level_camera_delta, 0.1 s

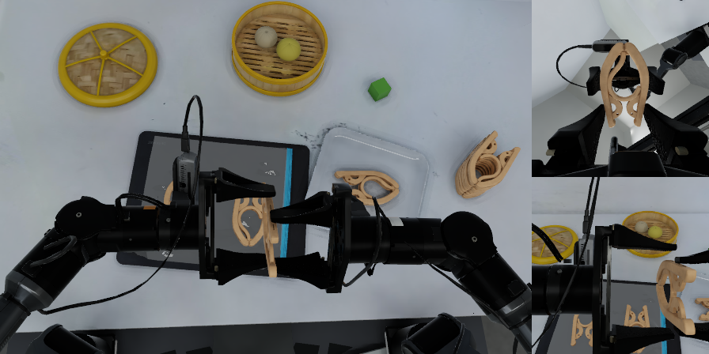R 45 549 121, -100 -1 -4, 2 70 -71, 62. L 26 576 145, 100 5 3, -1 70 -72, 95. Camera 901, 5 94 35, 100 -5 0

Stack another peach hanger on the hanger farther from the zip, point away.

R500500500500500500495 L504501505501498501499
